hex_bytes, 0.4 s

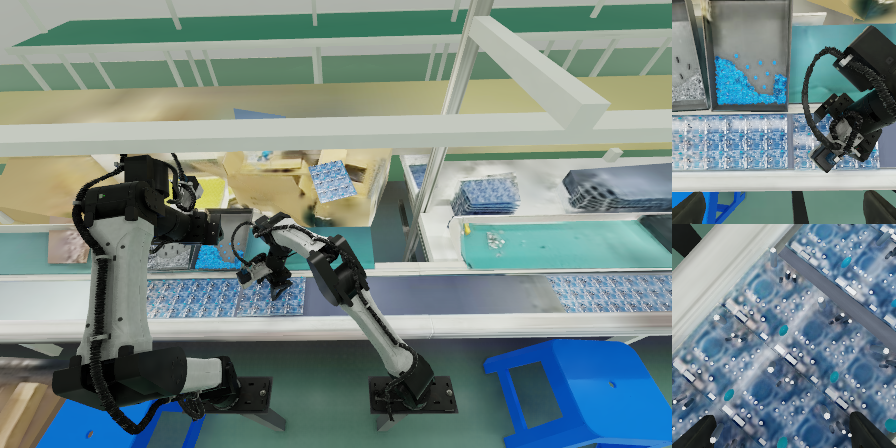R -232 780 410, -36 84 -40, -67 7 74, 79. L -330 499 403, 0 89 46, 100 1 -1, 94. Camera 793, -2 76 65, 100 2 0

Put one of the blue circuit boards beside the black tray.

83C7AD82780C82182B45D800800800800800800000
